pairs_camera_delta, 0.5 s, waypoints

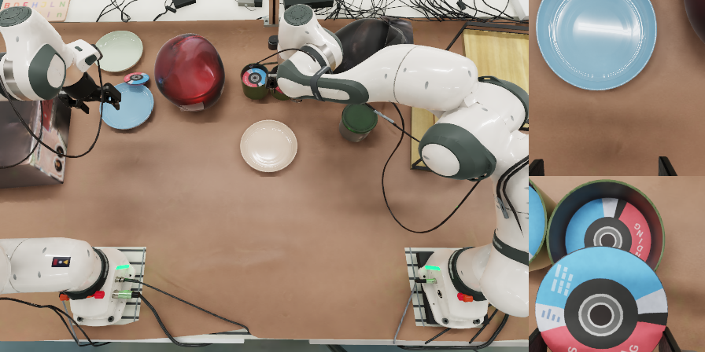R 78 -295 1079, 0 23 97, 99 -11 2, 88. L -482 -199 944, 3 31 95, 99 -11 1, 88. Camera 1038, -2 -32 -95

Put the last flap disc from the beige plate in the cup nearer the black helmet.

R: position x=+1 y=+1 z=-3 rotation rx=+0.0 ry=+0.1 rz=-0.1 grip=-17 | L: position x=-85 y=+34 z=-16 rotation rx=+0.1 ry=-0.4 rz=+0.5 grip=+1
